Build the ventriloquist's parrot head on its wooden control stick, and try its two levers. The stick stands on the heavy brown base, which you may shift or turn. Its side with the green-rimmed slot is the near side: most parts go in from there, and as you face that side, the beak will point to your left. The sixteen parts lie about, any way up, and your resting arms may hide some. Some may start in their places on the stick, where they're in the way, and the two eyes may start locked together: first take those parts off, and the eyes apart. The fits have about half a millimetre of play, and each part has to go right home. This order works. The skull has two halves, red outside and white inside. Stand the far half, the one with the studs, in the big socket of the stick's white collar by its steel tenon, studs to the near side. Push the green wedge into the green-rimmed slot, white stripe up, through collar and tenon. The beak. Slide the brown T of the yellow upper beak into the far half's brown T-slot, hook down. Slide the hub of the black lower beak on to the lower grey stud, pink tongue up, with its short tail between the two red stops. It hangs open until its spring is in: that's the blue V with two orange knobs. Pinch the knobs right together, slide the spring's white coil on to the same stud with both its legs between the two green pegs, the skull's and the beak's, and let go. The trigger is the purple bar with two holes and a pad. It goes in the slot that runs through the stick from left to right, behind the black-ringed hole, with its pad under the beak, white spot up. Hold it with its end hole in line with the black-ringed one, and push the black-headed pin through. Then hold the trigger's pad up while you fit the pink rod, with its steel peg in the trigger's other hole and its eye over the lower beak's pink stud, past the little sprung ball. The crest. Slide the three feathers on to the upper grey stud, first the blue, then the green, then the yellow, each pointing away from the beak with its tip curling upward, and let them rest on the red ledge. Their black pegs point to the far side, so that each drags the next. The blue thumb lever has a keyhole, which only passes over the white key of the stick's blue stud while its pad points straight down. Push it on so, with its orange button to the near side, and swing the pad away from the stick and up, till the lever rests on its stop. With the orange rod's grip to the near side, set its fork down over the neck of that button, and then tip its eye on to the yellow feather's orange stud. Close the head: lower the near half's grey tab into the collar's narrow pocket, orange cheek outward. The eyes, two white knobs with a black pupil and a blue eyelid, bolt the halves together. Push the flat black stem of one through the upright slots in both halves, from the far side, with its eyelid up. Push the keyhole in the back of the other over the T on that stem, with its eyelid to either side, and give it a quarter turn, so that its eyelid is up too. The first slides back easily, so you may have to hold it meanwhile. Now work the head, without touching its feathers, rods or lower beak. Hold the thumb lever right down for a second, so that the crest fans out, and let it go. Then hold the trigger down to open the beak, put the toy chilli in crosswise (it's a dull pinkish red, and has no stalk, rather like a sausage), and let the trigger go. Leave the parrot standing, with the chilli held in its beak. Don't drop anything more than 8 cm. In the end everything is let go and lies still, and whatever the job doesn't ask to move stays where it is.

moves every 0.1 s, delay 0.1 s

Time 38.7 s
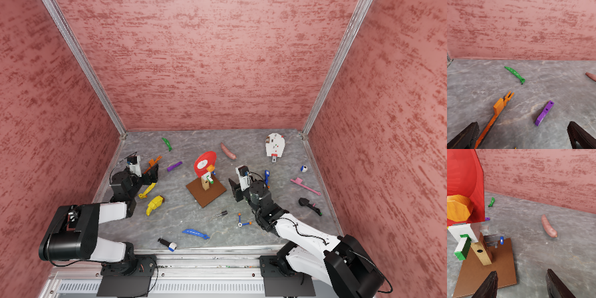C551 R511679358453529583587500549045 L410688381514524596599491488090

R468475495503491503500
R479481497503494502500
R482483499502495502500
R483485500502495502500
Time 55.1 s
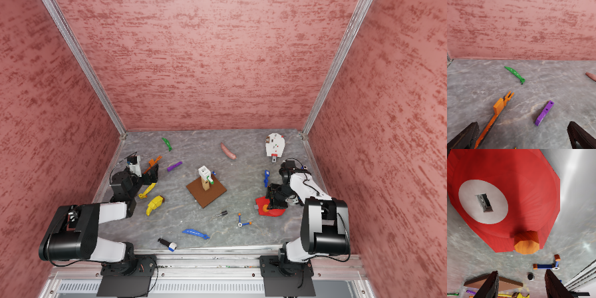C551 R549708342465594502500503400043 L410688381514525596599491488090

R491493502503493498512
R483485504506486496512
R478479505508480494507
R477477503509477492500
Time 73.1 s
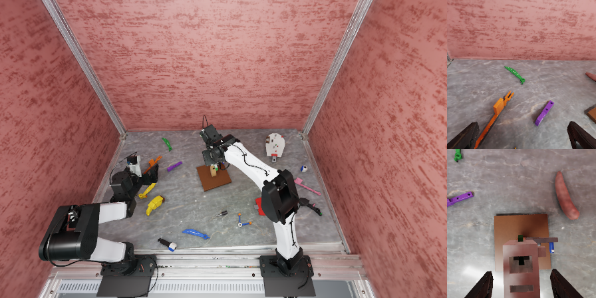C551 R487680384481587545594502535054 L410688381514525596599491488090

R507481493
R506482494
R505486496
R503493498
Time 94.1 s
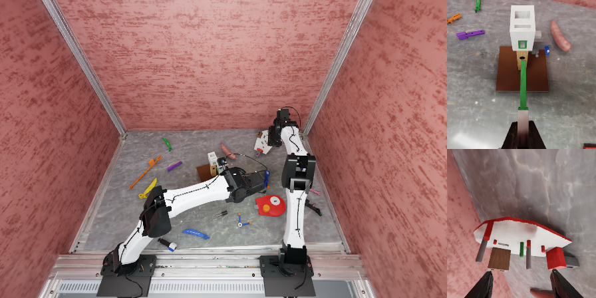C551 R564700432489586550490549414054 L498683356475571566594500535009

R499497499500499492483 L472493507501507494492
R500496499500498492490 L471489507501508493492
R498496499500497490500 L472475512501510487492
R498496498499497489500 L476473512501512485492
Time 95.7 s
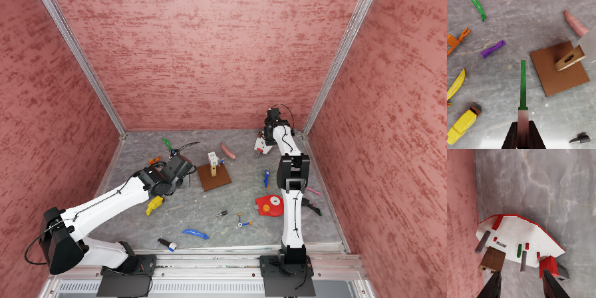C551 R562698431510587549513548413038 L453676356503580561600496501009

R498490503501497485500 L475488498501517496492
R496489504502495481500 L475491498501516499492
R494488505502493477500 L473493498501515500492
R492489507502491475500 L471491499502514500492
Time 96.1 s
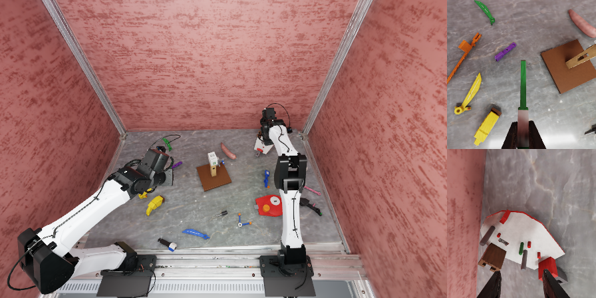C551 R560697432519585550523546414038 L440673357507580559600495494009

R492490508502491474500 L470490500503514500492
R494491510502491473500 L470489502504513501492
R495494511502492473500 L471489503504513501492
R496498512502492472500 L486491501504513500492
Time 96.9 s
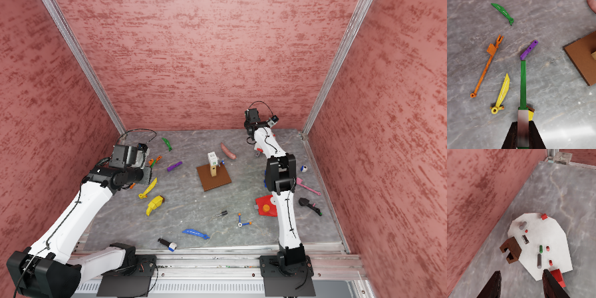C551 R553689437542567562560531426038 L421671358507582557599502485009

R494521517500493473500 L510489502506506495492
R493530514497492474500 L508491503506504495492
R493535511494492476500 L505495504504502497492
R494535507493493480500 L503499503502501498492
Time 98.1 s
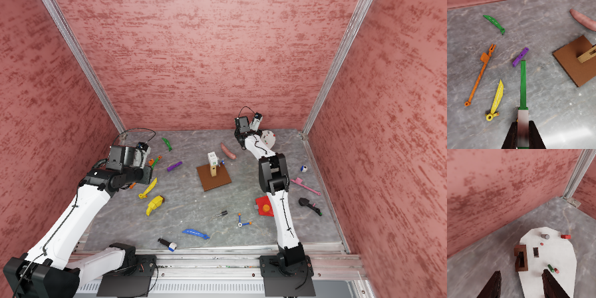C551 R547694442552549570581495442038 L424668358514578561598499479009

R499527500497500496500
R499526500497501497500
R499526500497501497500
R499525500497501497500
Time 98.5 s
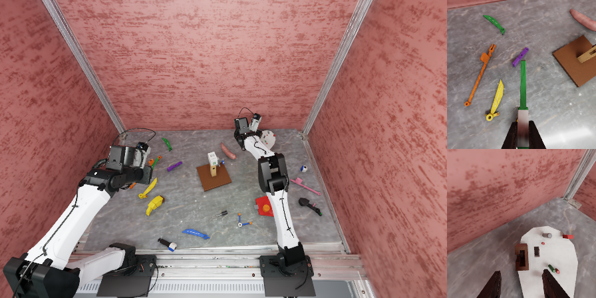C551 R547695442553548570582493443038 L424668358514578561598499479009

R499522500498501498500
R499515499
R499505500
hold
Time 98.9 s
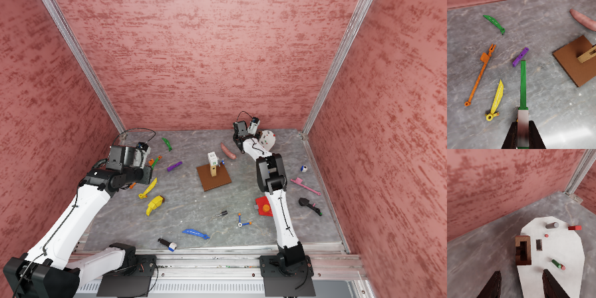C551 R547702442554549568582489443038 L424668358514578561598499479009

R500498501
R501499500
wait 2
R508504505
R513508509
R515509510499500501500
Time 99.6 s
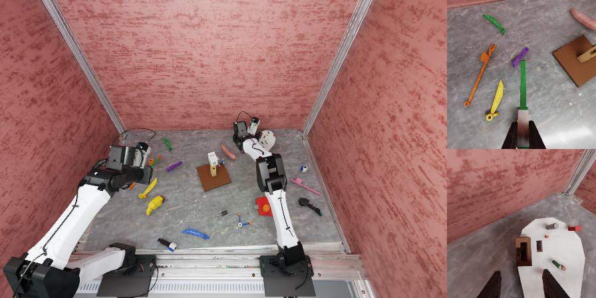C551 R547702443554548569581490443038 L424668358514578561598499479009

R515510512
R515506514
R513503514
R509502511500498502500
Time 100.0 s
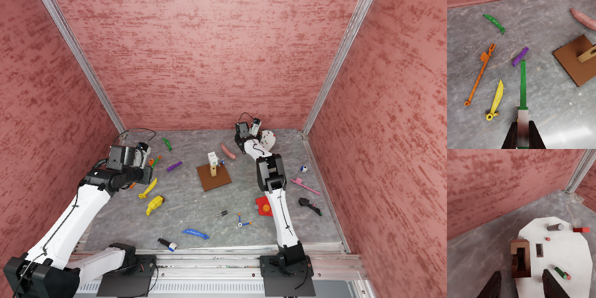C551 R550706445556549567581489442038 L424669358514578561598499479009

R506502510500498502500
R506502510500498503500
R507502511500498503500
R508503511
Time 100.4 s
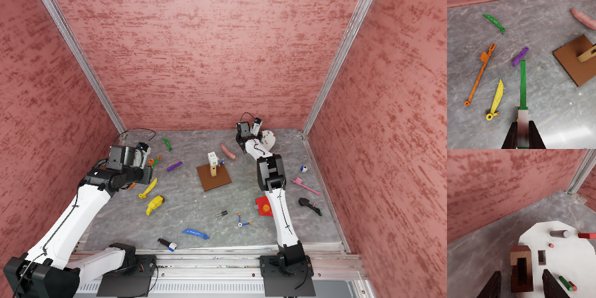C551 R551707447555549568581489442038 L424669358514578560598499479009

R508503509
R506503506
R504503503498498501500
R504502502
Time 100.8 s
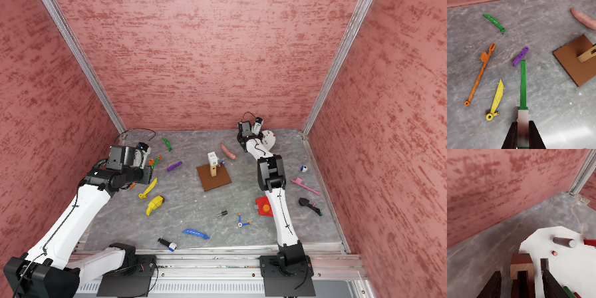C551 R553707449555548568581491442038 L424669358514578560598499479009

R503502502
R503502502
R504501502
R503501502
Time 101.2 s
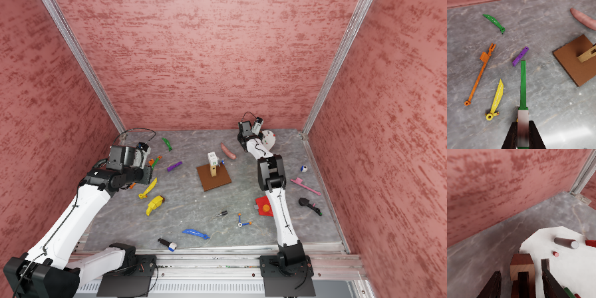C551 R553707449554549568581490443038 L424669358514578560598499479009

hold
hold
hold
R500501499500500500463
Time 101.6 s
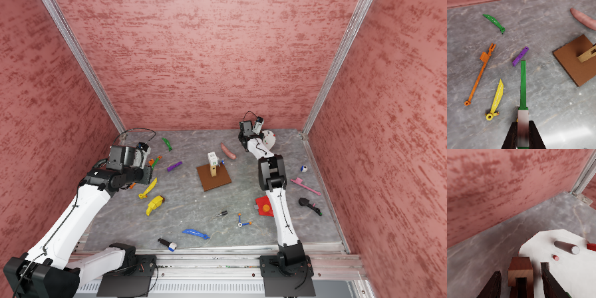C551 R554708450553550569582491443038 L424669358514578560598499479009

R499500499500500500463
R500500499500500500483
R500500499500500500482
R500500499500500500482
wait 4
R492491495502496501490
R484482491504491502490
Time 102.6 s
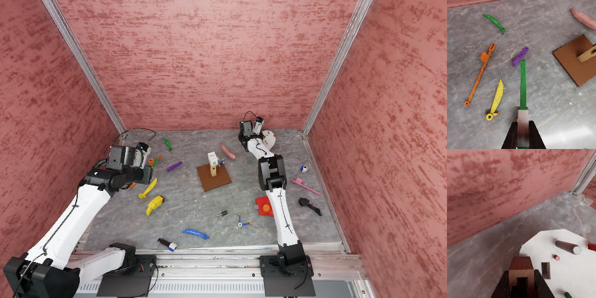C551 R554708450553550569582491444020 L424669358514578560598499479009

R476477488506483503490
R471470489508478504490
R468468493509477504490
R467467498509478504490
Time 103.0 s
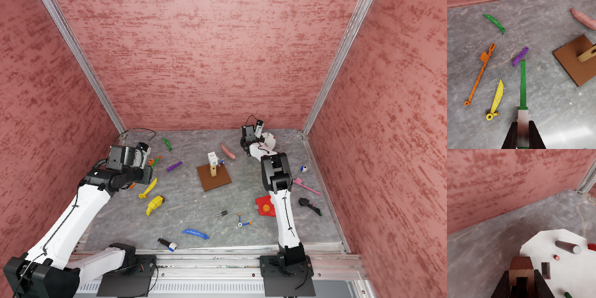C551 R552707443543551575588493454019 L424669358514578560598499479009

R467466501510479504490
R467464500511480504490
R469466492509478503490
R471469485507477502490
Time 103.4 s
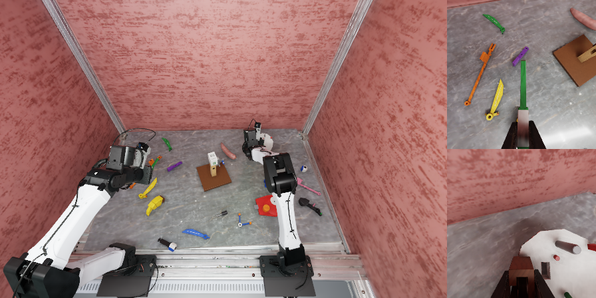C551 R547707440529550582595495470019 L424669358514578560598499479009

R473472482506478500490
R477474483505480499490
R481474492506485499490
R487478496505490499490
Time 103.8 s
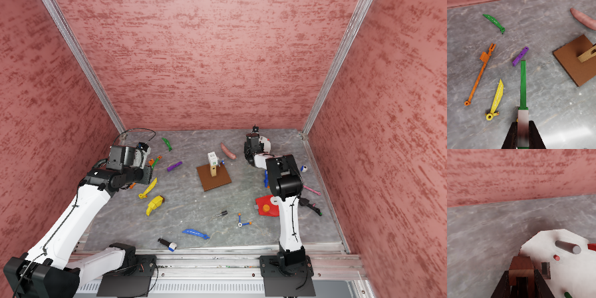C551 R543707433515551584599495486019 L424669358514578560598499479009

R492482498505494499490
R495484498504496499490
R496485498503497499490
R496488498502498499490
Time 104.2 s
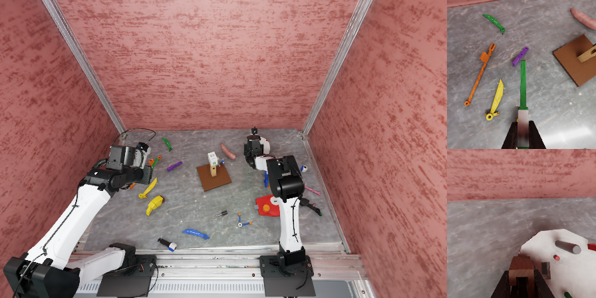C551 R541707430509551586600493493019 L424669358514578560598499479009

R496491498
R497494498
R498497498500499499490
R498499498
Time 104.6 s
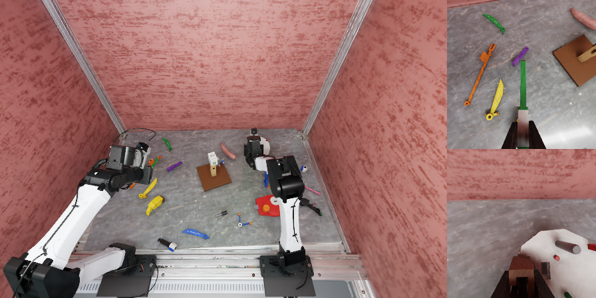C551 R541707430509550586600492495020 L424669358514578560598499479009

R498499498
R498499498
R498499498
R498499498
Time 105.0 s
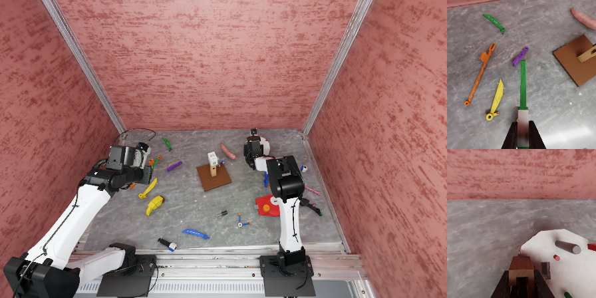C551 R541707430509550586600492495020 L424669358514578560598499479009

R498499498
R499499498
R499499498
R499499498
R499499498
R499499498
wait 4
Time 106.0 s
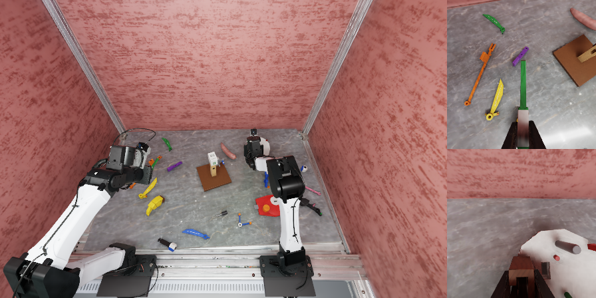C551 R541708429509550586599491495020 L424669358514578560598499479009

hold
R499498501
R499498501
R499498501
R499498501
R499498501
R499498501
R499498501
R499498501
R499498501
R499498501
R500498501501500501534
R500499501500500500534
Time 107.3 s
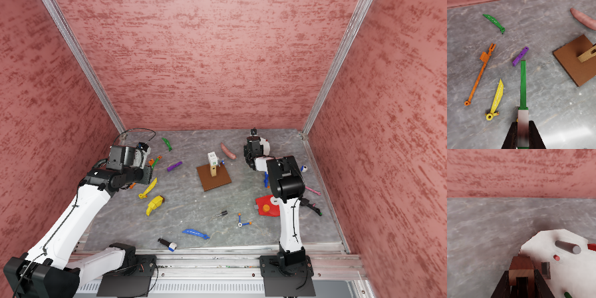C551 R541708429509551586599491495022 L424669358514578560598499479009

R500498501501500500528
R501496502
R503493492500502500500
R504492481498503500500
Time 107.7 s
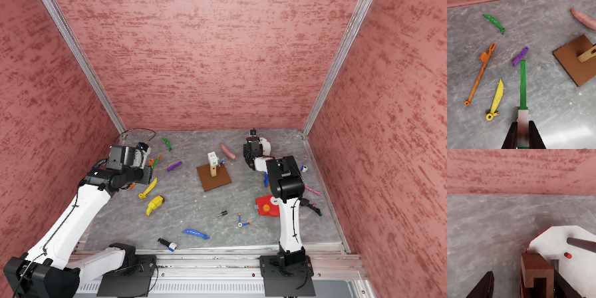C551 R540709428509552585599491495052 L424669358514578560598499479009

R504492475494505503500
R503492475492507505500
R504494481491511509500
R505500483489514512500
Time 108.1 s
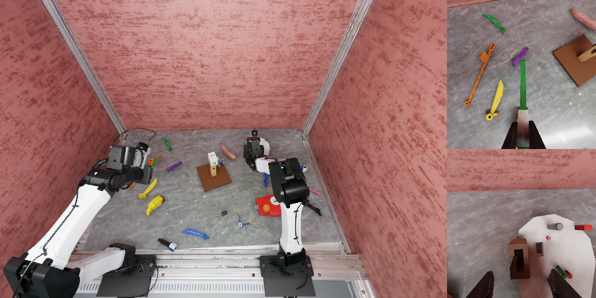C551 R540705422509556582600495492052 L424669358514578560598499479009

R504500488488516515500
R503494494490517517500
R502487497492518519500
R502488497493518520500
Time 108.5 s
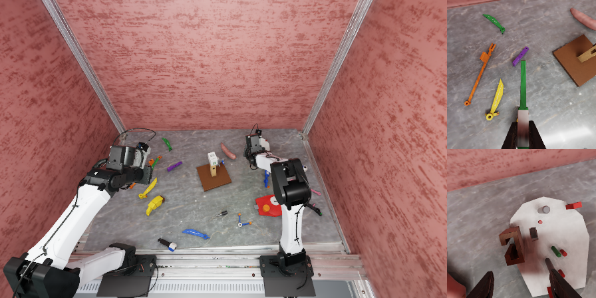C551 R541704419512566574597507478052 L424669358514578560598499479009

R502490496492518521500
R501490497493518521500
R500490498493518522500
R501493499492518522500
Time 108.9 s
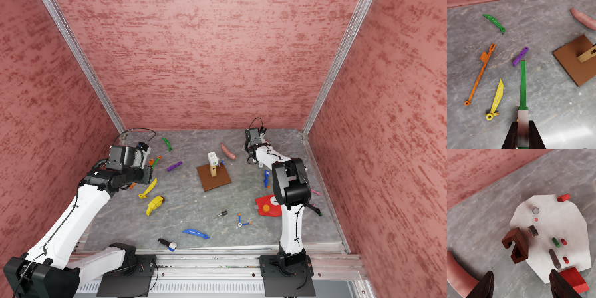C551 R539700419510572568589524461052 L424669358514578560598499479009

R503498499491518522500
R505502499491518521500
R505510498489518521500
R503517498488517521500
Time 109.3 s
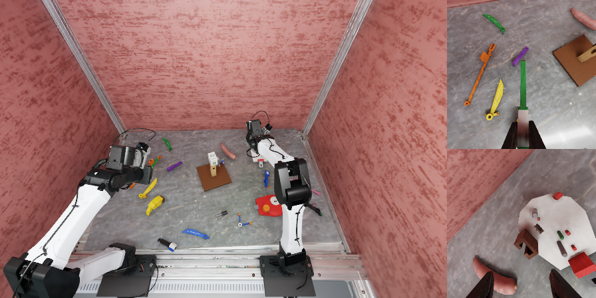C551 R538692420505576565574541446052 L424669358514578560598499479009

R502520499488517521500
R503520499488517521500
R503519500488517522500
R503518501489517522500
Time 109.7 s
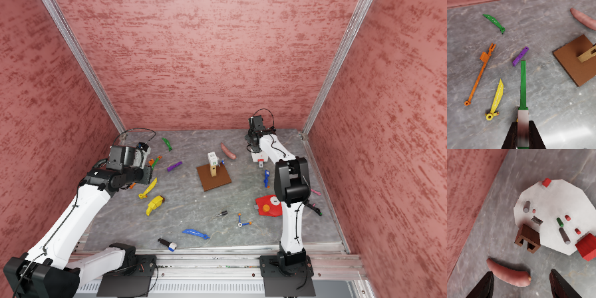C551 R538692420500580560557549434052 L424669358514578560598499479009

R503519502489517522500
R502521501489517522500
R503521503490517520500
R505520504491517519500
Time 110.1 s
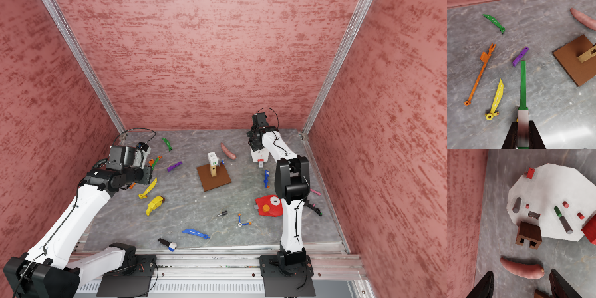C551 R538693421491583555531554422052 L424669358514578560598499479009

R506518505492513514500
R508518505493513513500
R509518505493514513500
R508519504493512511500
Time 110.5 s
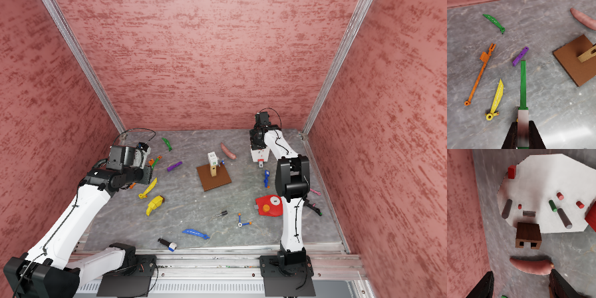C551 R539693422486584553511554417052 L424669358514578560598499479009

R507518503494508507500
R505517502495504504500
R504516501496502502500
R505516501496501501500
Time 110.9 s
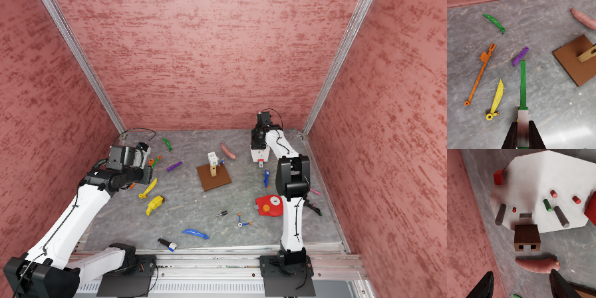C551 R539694422484584552500552415052 L424669358514578560598499479009

R505516502496500500500
R505515501497500500500
R504510500
R502504499
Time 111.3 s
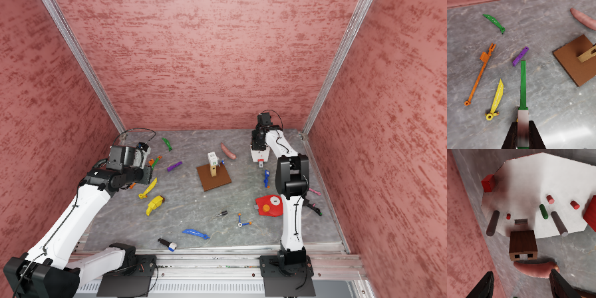C551 R540697423484585550498550413052 L424669358514578560598499479009

hold
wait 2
R495508503500498499500
R492514506
R491515507500498498500
